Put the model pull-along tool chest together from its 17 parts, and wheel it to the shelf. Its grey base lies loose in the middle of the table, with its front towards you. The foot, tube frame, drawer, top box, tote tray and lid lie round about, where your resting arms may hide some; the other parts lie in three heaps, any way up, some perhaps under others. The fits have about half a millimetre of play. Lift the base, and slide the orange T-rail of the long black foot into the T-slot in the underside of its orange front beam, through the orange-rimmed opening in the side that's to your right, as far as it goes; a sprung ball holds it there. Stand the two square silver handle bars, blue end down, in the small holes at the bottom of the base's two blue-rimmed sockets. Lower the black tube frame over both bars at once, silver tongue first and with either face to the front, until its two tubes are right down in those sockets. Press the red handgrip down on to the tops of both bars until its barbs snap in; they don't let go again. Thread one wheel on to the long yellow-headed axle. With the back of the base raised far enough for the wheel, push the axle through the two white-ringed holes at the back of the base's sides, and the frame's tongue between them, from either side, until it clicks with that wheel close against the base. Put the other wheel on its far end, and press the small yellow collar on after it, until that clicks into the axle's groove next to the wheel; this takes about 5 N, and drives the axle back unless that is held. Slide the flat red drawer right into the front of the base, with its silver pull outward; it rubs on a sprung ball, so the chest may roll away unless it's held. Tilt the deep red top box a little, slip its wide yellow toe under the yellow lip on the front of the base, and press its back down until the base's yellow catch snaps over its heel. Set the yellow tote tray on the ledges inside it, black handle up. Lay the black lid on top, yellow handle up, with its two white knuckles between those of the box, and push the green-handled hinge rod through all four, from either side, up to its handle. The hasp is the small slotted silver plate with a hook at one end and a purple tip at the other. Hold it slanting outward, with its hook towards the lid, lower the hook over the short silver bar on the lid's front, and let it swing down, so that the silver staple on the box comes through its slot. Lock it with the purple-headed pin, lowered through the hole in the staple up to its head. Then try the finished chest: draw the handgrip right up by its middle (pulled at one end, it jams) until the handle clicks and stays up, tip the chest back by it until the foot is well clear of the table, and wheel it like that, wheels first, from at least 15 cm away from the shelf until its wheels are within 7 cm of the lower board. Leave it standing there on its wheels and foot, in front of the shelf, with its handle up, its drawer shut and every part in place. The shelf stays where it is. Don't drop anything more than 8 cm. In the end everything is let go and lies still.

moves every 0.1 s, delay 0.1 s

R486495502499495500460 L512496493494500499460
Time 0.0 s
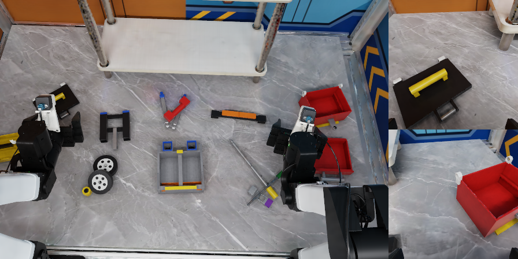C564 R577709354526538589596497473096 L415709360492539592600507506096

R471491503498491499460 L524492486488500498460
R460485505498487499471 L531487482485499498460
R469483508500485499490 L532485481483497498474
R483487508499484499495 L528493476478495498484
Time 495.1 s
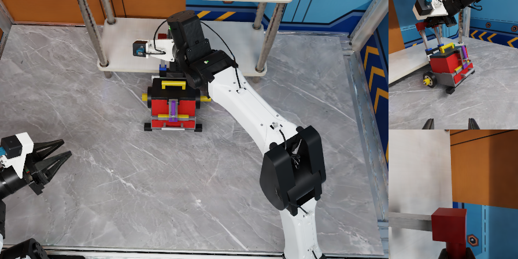C564 R492671396470554579505418557016 L437674320578510562562501422031

R499505506499497497490
R498505506499497497490
R498505507499498497490
R498505506499498497490
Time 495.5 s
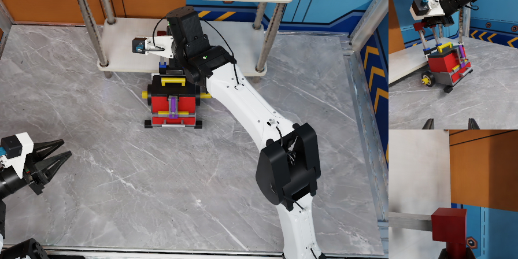C564 R491671399470554579504418557016 L437674320578510562562501422031

R498505503499497497490
R499505500498497497490
R498506498498497497490
R499505497499497497490
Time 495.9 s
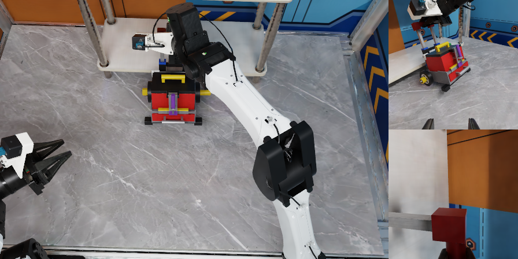C564 R491671401470554579504418557016 L437674320578510562562501422031

R499505497499498497490
R499505497499498497490
R499505497499498497490
R500505497499498498490
R501505498
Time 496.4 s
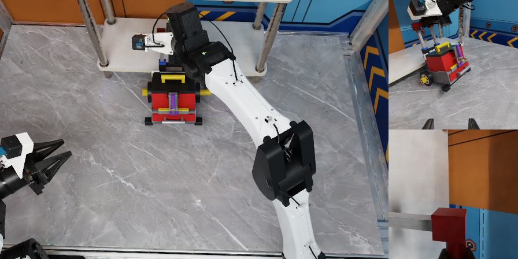C564 R491671401470554578503418558016 L437674320578510562562501422031

R501505498
R501504498
R501504498
R502504499
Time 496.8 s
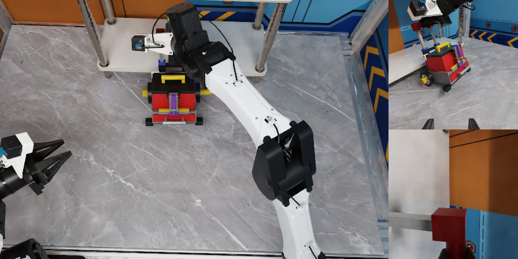C564 R490671401469554578502418558016 L437674320578510562562501422031

R503504499
R503504499
R502504499
R502504498
R502504498
R502504498
R502503498
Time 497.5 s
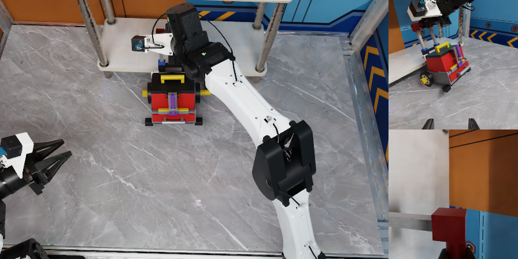C564 R490672401469554578502418557016 L437674320578510562562501422031

R502503498
R502503498
R502503498
R502503498
R502502498
R502502498
R502501496500500499490
R502500493501500499490
R501499491503500499490
R501498492504501499490
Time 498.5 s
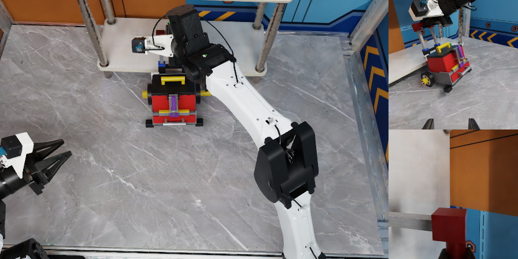C564 R490671399468554578502418557016 L437674320578510562562501422031

R500496494505501499490
R500495496506501499490
R500494497506501499490
R500494496506501499490
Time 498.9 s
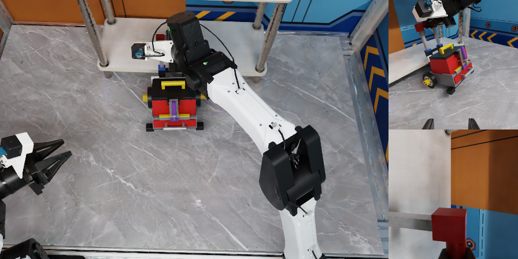C564 R491671396468552579502417555016 L437674320578510562562501422031

R500494495506501499490
R499494495507500499490
R499494495507500499490
R499494495507500499490
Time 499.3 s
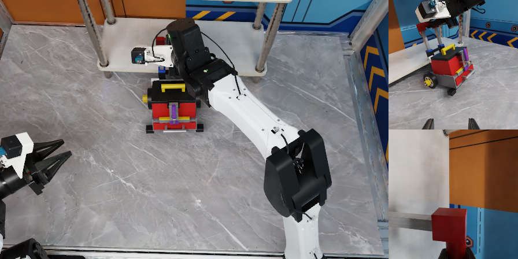C564 R491670393468549581502415552016 L437674320578510562562501422031

R499494496507500499490
R499494496507501499490
R498494496507501499490
R498494495507500499490
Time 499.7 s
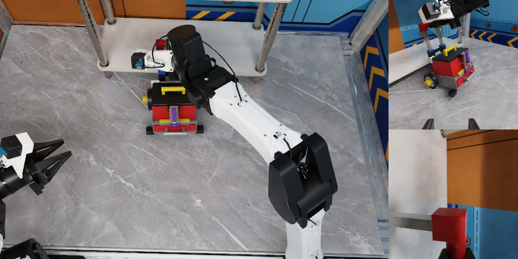C564 R491670391468546583502413549016 L437674320578510562562501422031

R498495494507500499490
R498495494508500499490
R498495495508500499490
R498495495507500498490
